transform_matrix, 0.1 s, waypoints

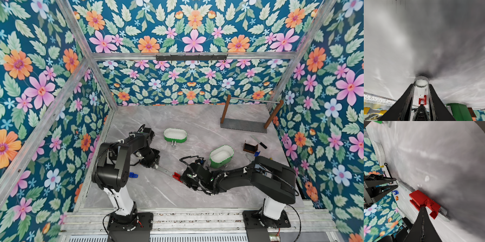R 192 74 29, 33 62 -71, -33 -63 -71, 0. L 266 218 23, -13 -23 -96, 89 -46 -1, 26. Camera -114 71 888, 63 0 -78, -2 -100 -1
right matrix: 0.883 -0.330 0.334 0.192 -0.470 -0.627 0.621 0.074 0.004 -0.706 -0.709 0.029; gripper: 0.000
left matrix: 0.442 0.888 -0.126 0.266 0.857 -0.460 -0.233 0.218 -0.265 -0.005 -0.964 0.023; gripper: 0.026

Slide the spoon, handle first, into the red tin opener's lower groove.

right matrix: 0.883 -0.331 0.333 0.192 -0.469 -0.629 0.620 0.074 0.004 -0.703 -0.711 0.028
left matrix: 0.445 0.886 -0.129 0.270 0.855 -0.463 -0.232 0.215 -0.265 -0.007 -0.964 0.023; gripper: 0.000
